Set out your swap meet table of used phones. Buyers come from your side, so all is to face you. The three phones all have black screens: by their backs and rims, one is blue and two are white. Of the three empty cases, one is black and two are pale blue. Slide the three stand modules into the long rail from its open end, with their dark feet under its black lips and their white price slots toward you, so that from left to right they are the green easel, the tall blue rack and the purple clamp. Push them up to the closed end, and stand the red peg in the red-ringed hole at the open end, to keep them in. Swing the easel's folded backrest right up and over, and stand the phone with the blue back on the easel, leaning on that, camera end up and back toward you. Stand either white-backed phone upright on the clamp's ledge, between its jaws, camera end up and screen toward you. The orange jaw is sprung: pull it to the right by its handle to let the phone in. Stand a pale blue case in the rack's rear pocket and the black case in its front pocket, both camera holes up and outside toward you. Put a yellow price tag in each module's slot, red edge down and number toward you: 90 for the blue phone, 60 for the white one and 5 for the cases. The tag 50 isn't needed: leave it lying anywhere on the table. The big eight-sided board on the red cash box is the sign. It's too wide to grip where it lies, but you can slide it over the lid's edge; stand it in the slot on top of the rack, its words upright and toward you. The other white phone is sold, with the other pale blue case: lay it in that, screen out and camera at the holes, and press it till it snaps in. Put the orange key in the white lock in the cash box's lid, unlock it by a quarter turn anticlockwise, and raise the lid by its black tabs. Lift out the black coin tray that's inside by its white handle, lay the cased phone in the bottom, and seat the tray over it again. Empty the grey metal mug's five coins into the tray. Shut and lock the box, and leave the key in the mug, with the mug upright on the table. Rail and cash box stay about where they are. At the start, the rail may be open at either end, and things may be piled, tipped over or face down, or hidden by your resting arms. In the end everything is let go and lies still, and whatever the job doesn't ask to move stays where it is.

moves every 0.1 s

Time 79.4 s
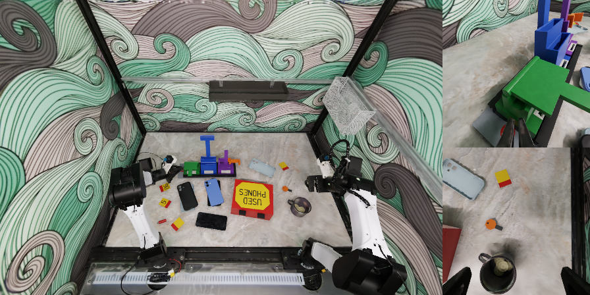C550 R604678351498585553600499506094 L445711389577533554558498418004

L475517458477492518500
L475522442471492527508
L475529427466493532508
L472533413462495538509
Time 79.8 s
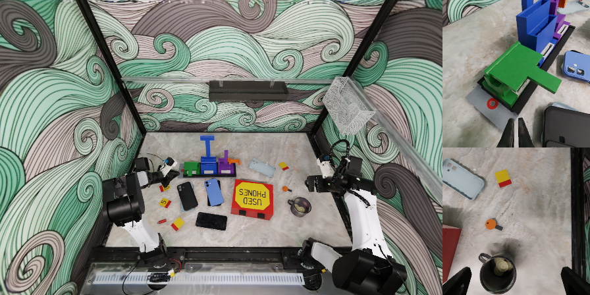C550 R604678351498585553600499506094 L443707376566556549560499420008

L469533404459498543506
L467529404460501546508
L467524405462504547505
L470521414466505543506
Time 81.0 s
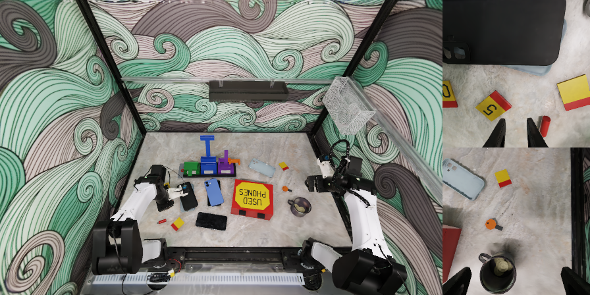C550 R604678351498585553600499506094 L438710337506599510541507409024

L474508458483501523500
L473506459484500523500
L474505460484501523500
L476505464486501520505
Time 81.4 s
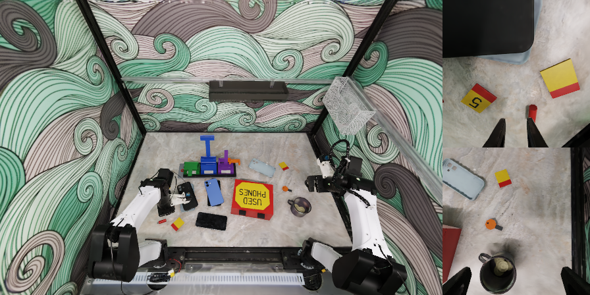C550 R604678351498585553600499506094 L438710330494600504533506406026

L479506468487501518505
L478505473489499515500
L478504478490497513500
L476503481491496512500
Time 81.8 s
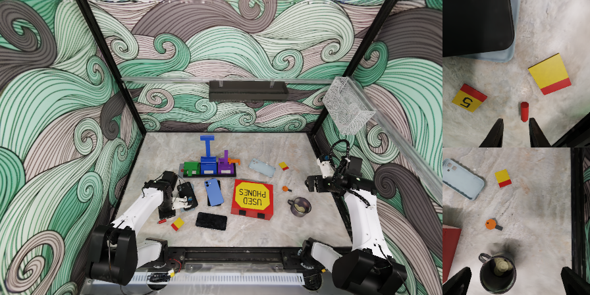C550 R604678351498585553600499506094 L439711327490599502530505405029

L477502482492496511500
L477502482491496511500
L477503482491496511500
L480503484492497510500
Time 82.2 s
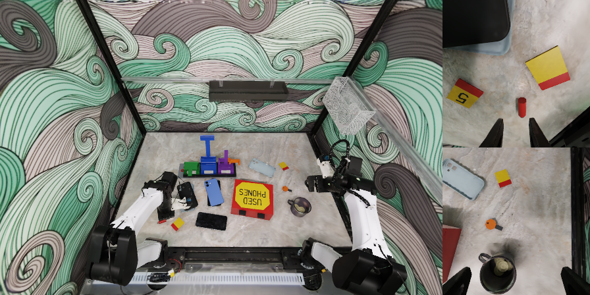C550 R604678351498585553600499506094 L436711325486599499531503405029

L484502488494498508500
L489501493496499506500
L494500497498499504500
L497500499
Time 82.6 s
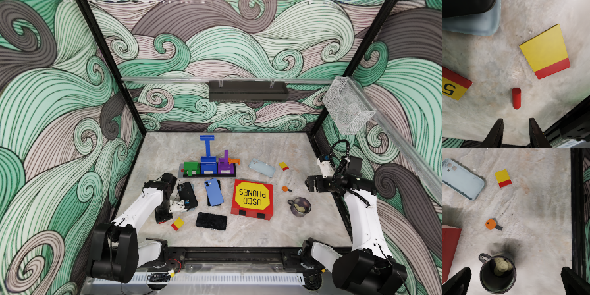C550 R604678351498585553600499506094 L433712322480598494532501405029

hold
hold
L502500501
L502500501
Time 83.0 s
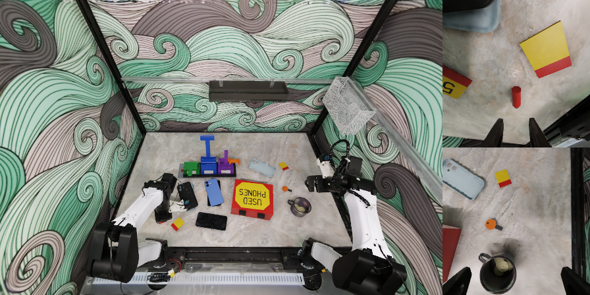C550 R604678351498585553600499506094 L433712322479598494532501405029

L502500501
hold
hold
L500509504502500499500
L498517507503500498500
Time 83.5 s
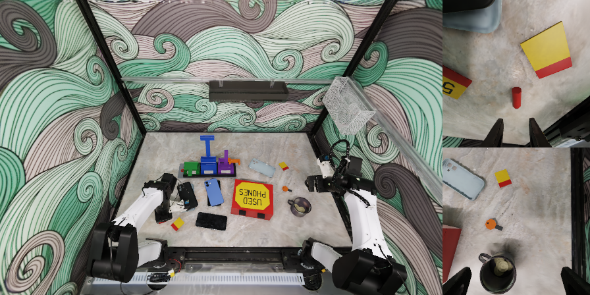C550 R604678351498585553600499506094 L433713322479598494533501406029

L498520508503501498500
L499519508503501498500
L501516509504502499500
L501514507503502499500
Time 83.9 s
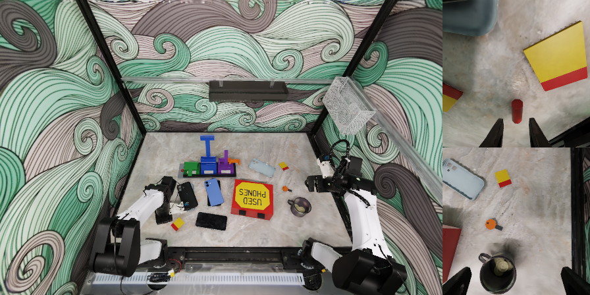C550 R604678351498585553600499506094 L432718322480598494534501406029

L500512505502502499500
L500508506502502499500
L500507503
L500507501500501499500
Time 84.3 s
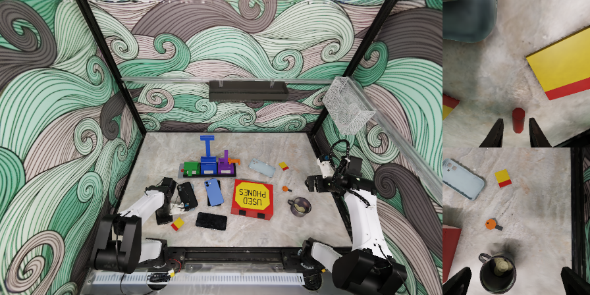C550 R604678351498585553600499506094 L432721322480598494533501406029

L500508498
L500507499
L500505500
L500503502
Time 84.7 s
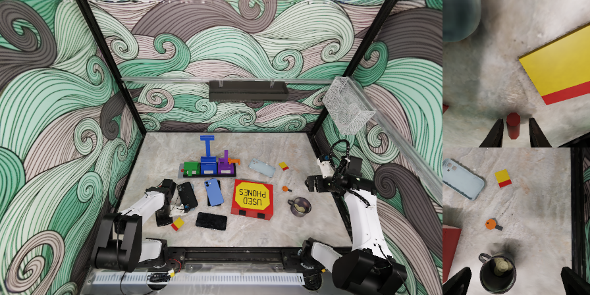C550 R604678351498585553600499506094 L431722321480598493534500406029

L500502503
L501502503
L501502502
L501502502
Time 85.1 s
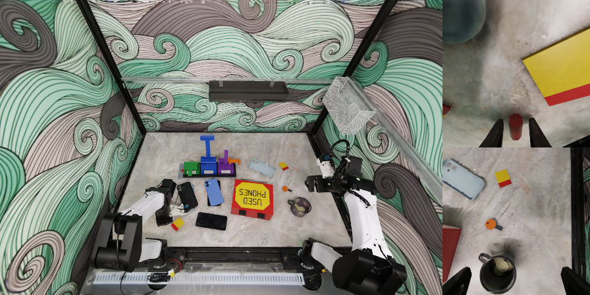C550 R604678351498585553600499506094 L431723322480598494533501406029

hold
hold
hold
hold
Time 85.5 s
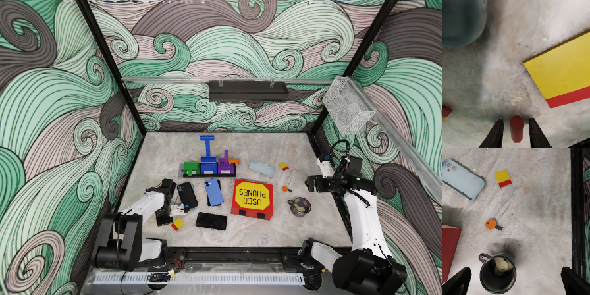C550 R604678351498585553600499506094 L431723322480598494533501405029

hold
L500500499499500500471
L500500499499500500471
L500500499499500500489
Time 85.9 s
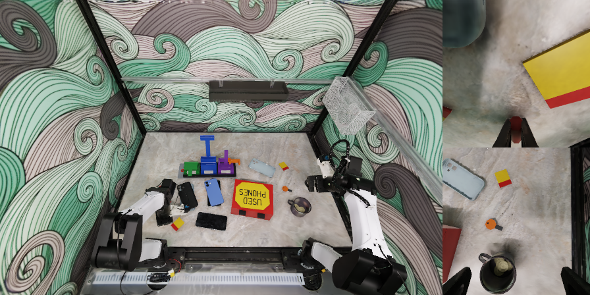C550 R604678351498585553600499506094 L431723322481598494532501405012

L500500499499500500489
L500499499499500500489
L500499499
L500500499
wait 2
L505488494495501494490
L511476489491501487490
L517463513495498472490
L523456540502494460490
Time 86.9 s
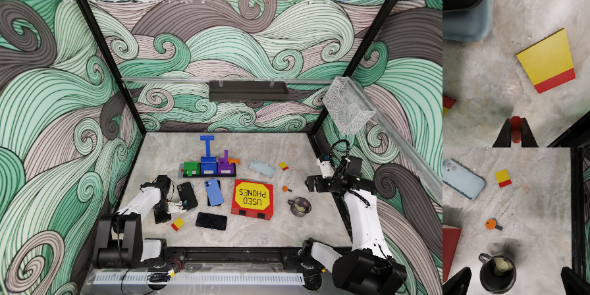C550 R604678351498585553600499506094 L433717324496599489536491407012

L520451565513491453490
L519449576520491451490
L515450581528492453490
L511451586534492455490
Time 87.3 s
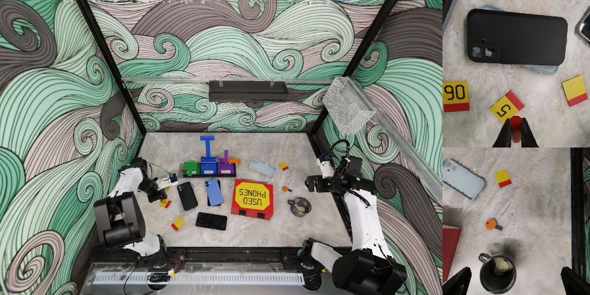C550 R604678351498585553600499506094 L433704347538592510546490412012

L508460586538493457490
L504465589541494459490
L501475586541496461490
L499480583541497463490
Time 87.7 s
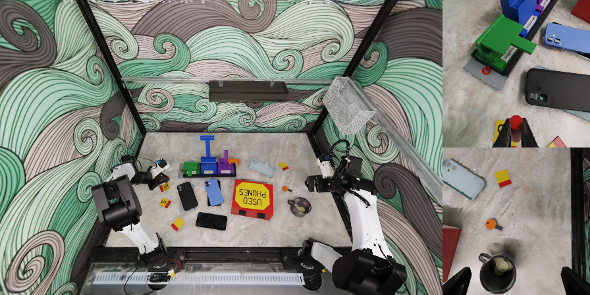C550 R604678351498585553600499506094 L432702370567564538552496415012

L500487571536500467490
L502490560532502471490
L503492549526504475490
L502493542521505479490
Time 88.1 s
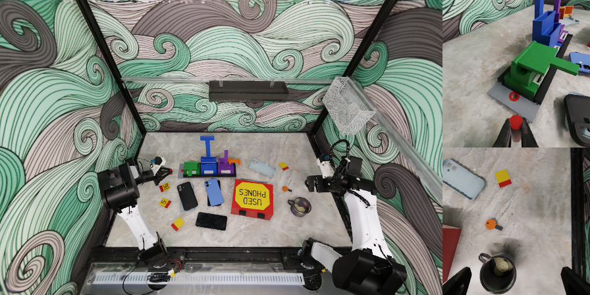C550 R604678351498585553600499506094 L432709385579535550554497416012

L501491532516505485490
L501491523511504491490
L503486514508503494490
L504484510507503496490
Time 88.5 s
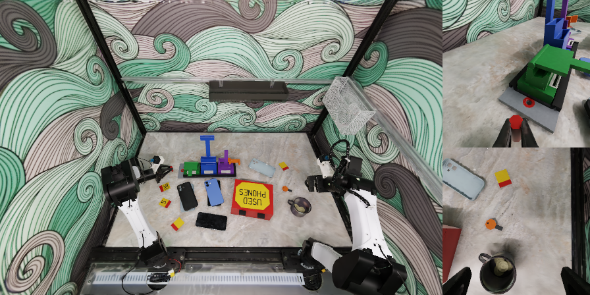C550 R604678351498585553600499506094 L431712391582526552554498416012

L504485507506503496490
L504486506506503497490
L504486506506503497490
L504487506506503497490
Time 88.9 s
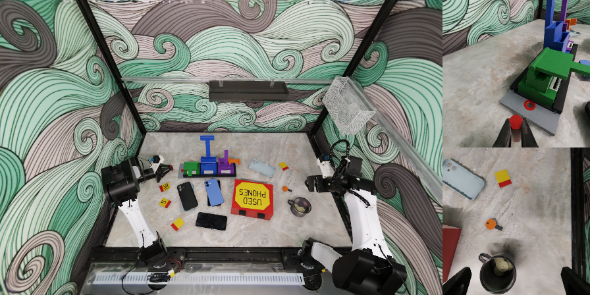C550 R604678351498585553600499506094 L432710391582524551553498415012

L503489505505503498490
L502493503503502498490
L501497501
hold
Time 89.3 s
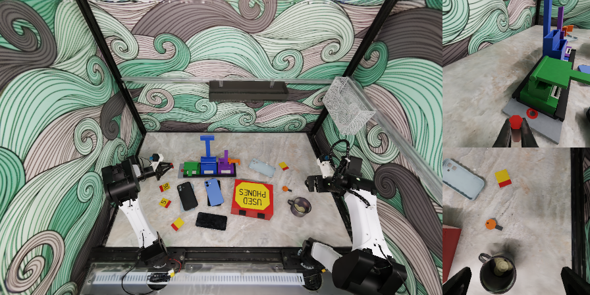C550 R604678351498585553600499506094 L432708393584520551552501414012

hold
hold
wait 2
L502500502501499501490
L505500504502499502490
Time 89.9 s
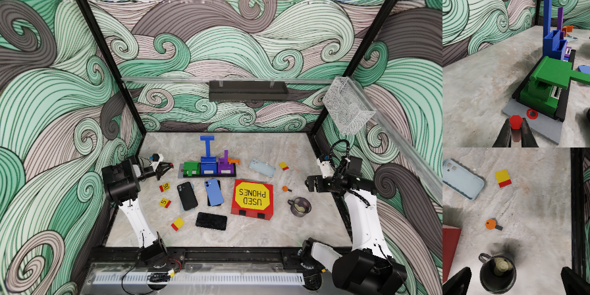C550 R604678351498585553600499506094 L433708393584520551551501414012

L508501504
L510502502
L509501502
L508501503501498503490
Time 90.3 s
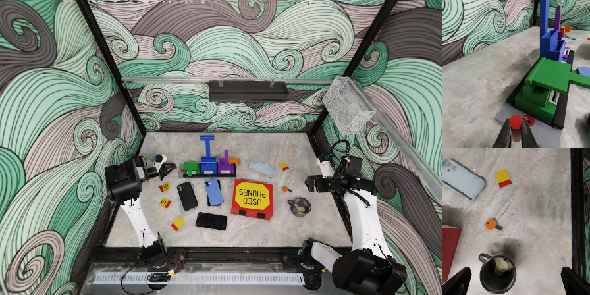C550 R604678351498585553600499506094 L437709393585519549550500414012

L507499504502497503490
L507499504502497504490
L507500504502497504490
L507498506502496505490
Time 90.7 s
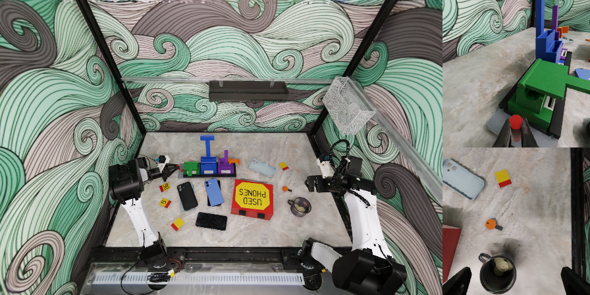C550 R604678351498585553600499506094 L441711392586518548549499413012

L507499506502496505490
L506500505502496505490
L503499506502496505490
L501500505502496504490
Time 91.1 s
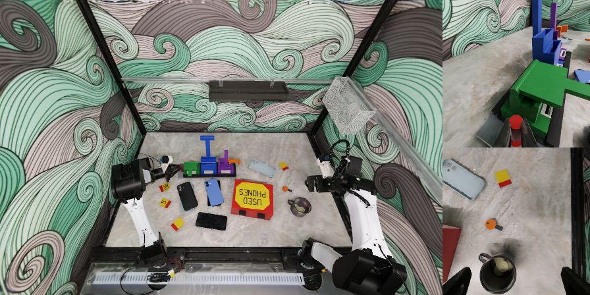C550 R604678351498585553600499506094 L444711392586518548549499413012

L500501503501496504490
L501503501500496504490
L501504501500496504490
L499503502500496504490
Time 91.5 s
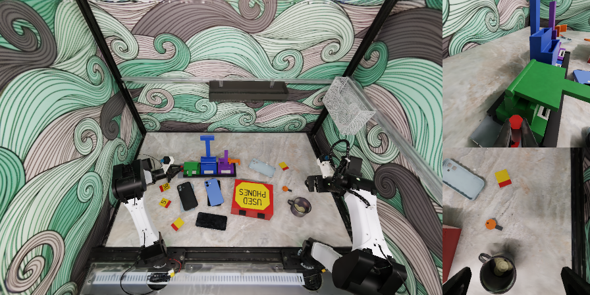C550 R604678351498585553600499506094 L446712391586519547549498413012

L497501504501496504490
L496501504501496504490
L496501504501496504490
L496501504501496504490
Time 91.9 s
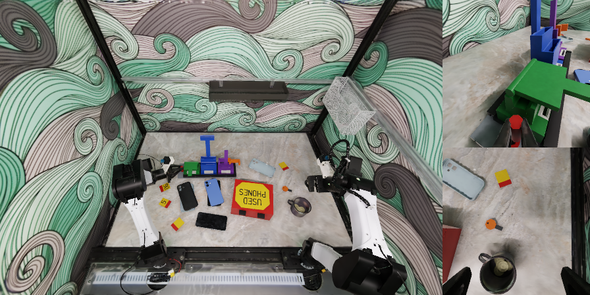C550 R604678351498585553600499506094 L446713392585519548549499413012

L497500503501497503490
L498498503501498502490
L498498502
L499498502
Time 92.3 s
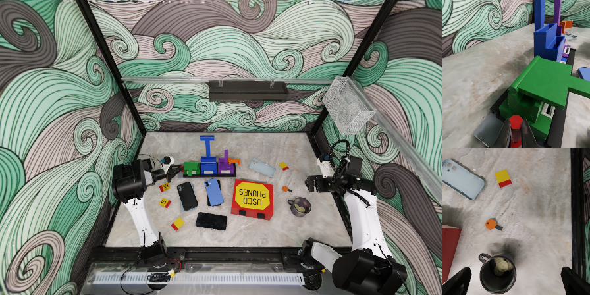C550 R604678351498585553600499506094 L445713392584521550551500414012

L499497501
L500496500
L500496499
L501496499
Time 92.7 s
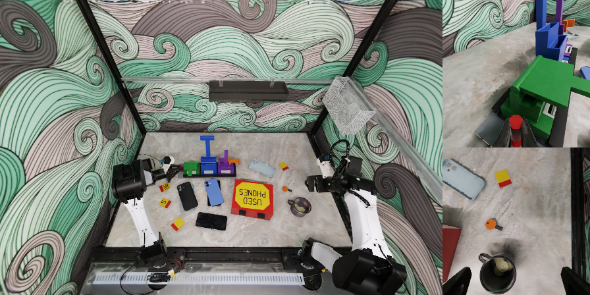C550 R604678351498585553600499506094 L445713393583521551552500414012

L501497499
hold
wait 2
L500500500
L500501500
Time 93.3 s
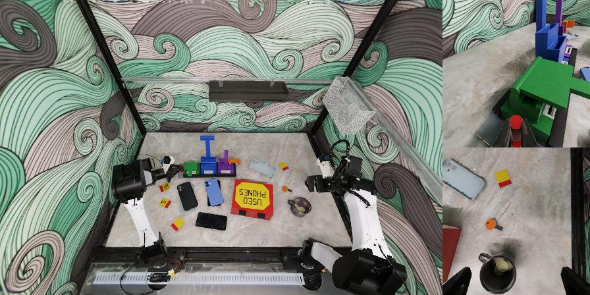C550 R604678351498585553600499506094 L445713393583521551552500414012

L500502500
L499503500501500500490
L499503500
L499505500
L499504500
L499504500
L499504500
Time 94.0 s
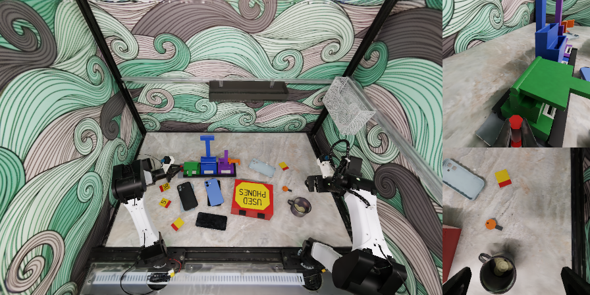C550 R604678351498585553600499506094 L445713393583521551552501414012

L499505500
L499504500
L500505499
L500505499
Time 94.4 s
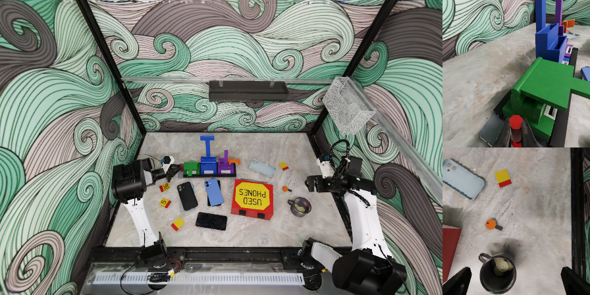C550 R604678351498585553600499506094 L445712393583521551552503415012

L501505499
L500505499
L500503499
hold
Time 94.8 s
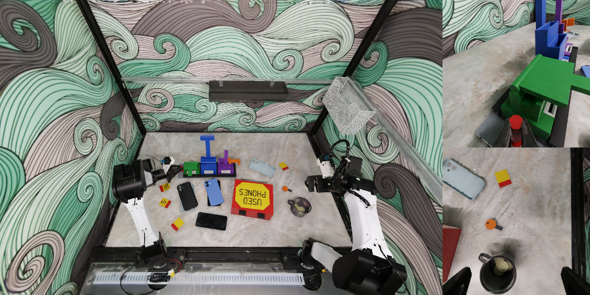C550 R604678351498585553600499506094 L445714393584521551552501414012

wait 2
L500503500
L499505500499500499490
L499505500
L499503500
hold
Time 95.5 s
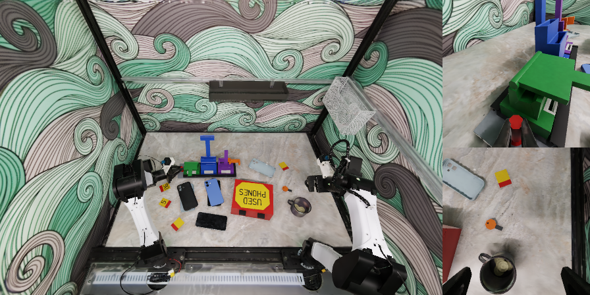C550 R604678351498585553600499506094 L445715392584521551551501414012

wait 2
L500500500499500499514
L500500500499500500510
L500500500499500500508
hold
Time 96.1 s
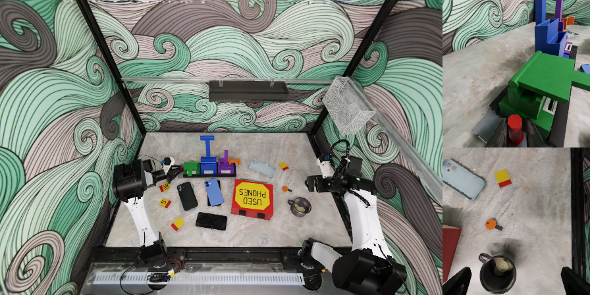C550 R604678351498585553600499506094 L445715392584521550552500414022

hold
hold
hold
hold
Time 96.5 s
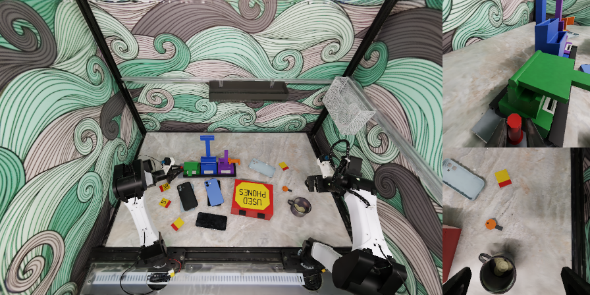C550 R604678351498585553600499506094 L445715392584521550552499414022

hold
hold
hold
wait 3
L496496494499501499500
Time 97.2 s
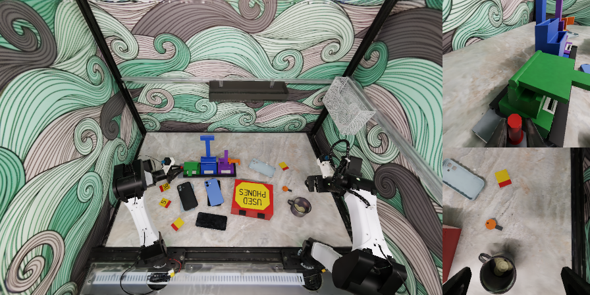C550 R604678351498585553600499506094 L445715392584521550551499414022

L492494486497501498500
L487489484497501498500
L485481484
L490470481
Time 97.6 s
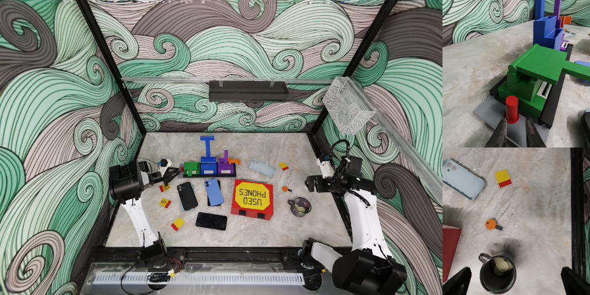C550 R604678351498585553600499506094 L441715388584523550552495415022

L496464475502502500500
L506457460502501502500
L513454447501500502500
L523464445501500503490
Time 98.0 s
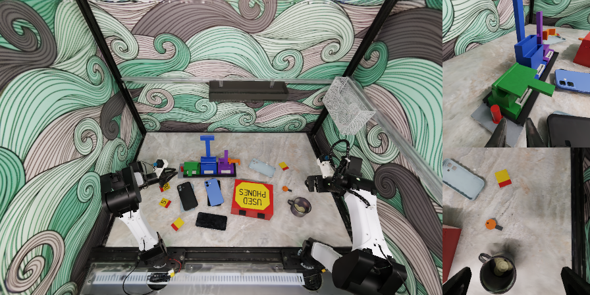C550 R604678351498585553600499506094 L441701378583523551552501415020

L526475454502499505490
L524489465501499505495
L523503481501497504495
L522512495503497504495
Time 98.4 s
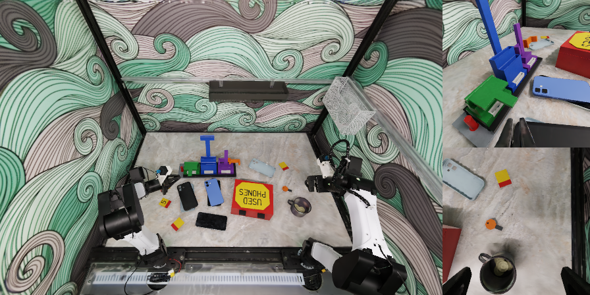C550 R604678351498585553600499506094 L450696366583524551551506414007

L520522504501496502500
L514522511501496502500
L507519514501496502500
L504518512500496502500
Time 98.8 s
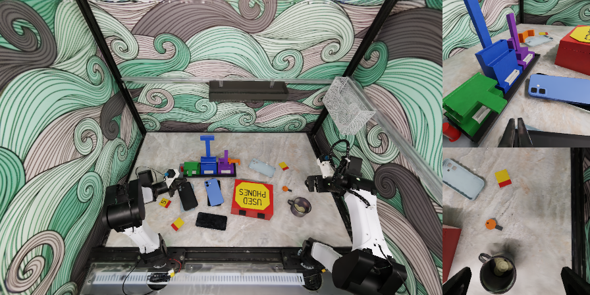C550 R604678351498585553600499506094 L455703368583525550551506414005

L504516509499497501500
L505516505498497501500
L504516503497497501500
L503512502498497501500
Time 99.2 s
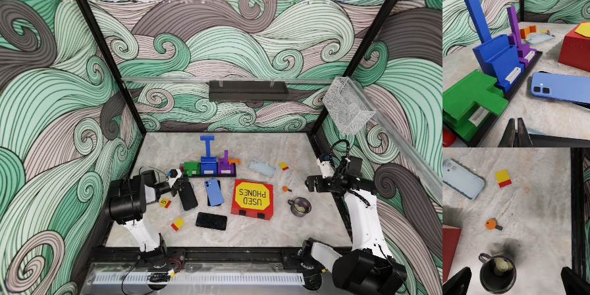C550 R604678351498585553600499506094 L457706369583525550551505414005

L502512501497498501495
L502513499496498500495
L503514498495498500500
L504514498495499500500
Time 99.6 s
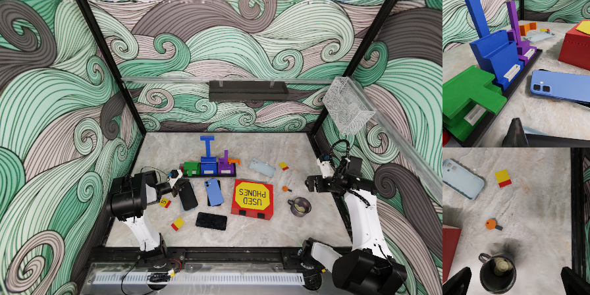C550 R604678351498585553600499506094 L458709369583525549550503414000

L503511499496499500500
L501508499497498501500
L500505500498498501500
L500504500
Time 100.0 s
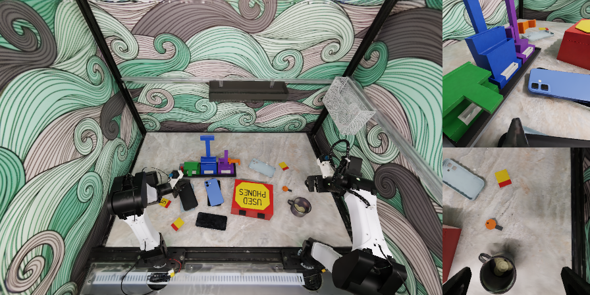C550 R604678351498585553600499506094 L458710369583526549550501413000

L500504500
L500504500
L500504500
L500504499
L500503499
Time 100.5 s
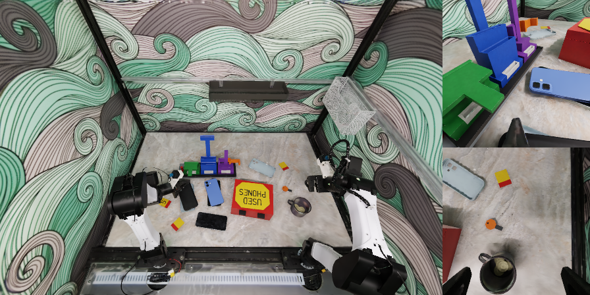C550 R604678351498585553600499506094 L458711369583527550551501414000

L500502499
hold
hold
L500504511497500500500
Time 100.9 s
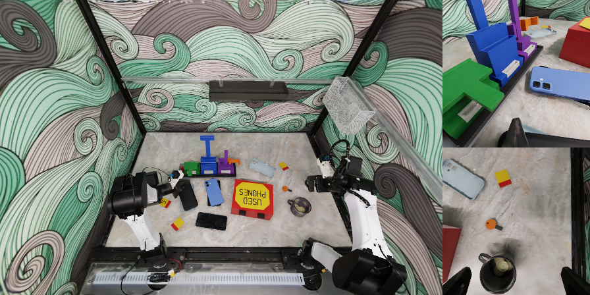C550 R604678351498585553600499506094 L458711369582527550552500414000

L500507522495499500500
L499501528495499500500
L498493527495499501500
L498483518495499502500
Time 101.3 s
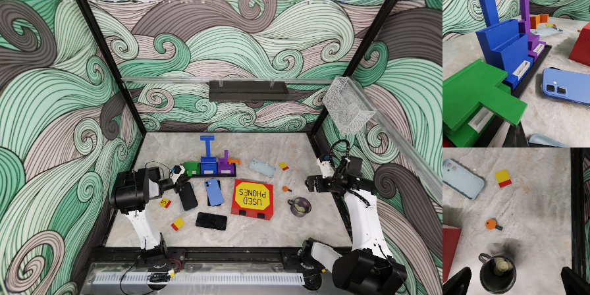C550 R604678351498585553600499506094 L458712376582530549552497415000

L499479511495500502500
L500475506496500503500
L500469507499501504500
L499469509500501505500
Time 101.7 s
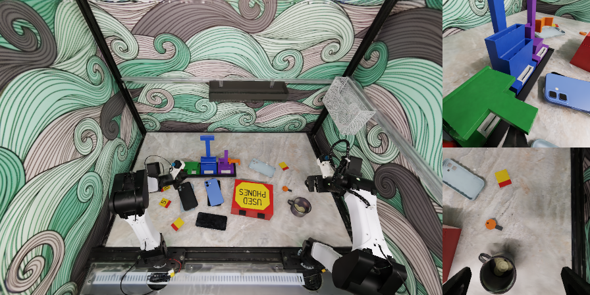C550 R604678351498585553600499506094 L458708379581535547553493415000

L499471509499501506500
L499473509498501506500
L500474510498501507500
L500473513498501507500
